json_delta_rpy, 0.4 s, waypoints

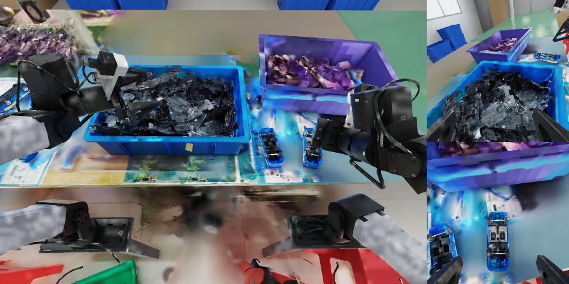R 201 -311 147, 68 -18 -71, -25 -97 0, 86. L 293 150 214, 46 -87 -16, -88 -43 -22, 91. Camera -84 0 556, 54 -2 -84, -1 -100 1

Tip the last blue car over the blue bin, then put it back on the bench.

{"done": true}
